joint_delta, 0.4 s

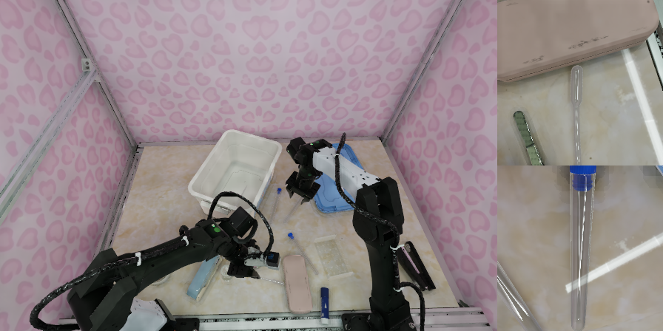R joints 23 126 110 -72 -6 59, 390 -120 81, -3 11 -99, -59 -80 -7, 42. L joints -47 82 50 -39 28 54, 141 33 95, -15 -53 -83, -96 27 1, 38. Camera -112 52 885, 63 0 -77, -2 -100 -2

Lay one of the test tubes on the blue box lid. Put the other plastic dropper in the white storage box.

R522535471557559535499 L445580448706512410501
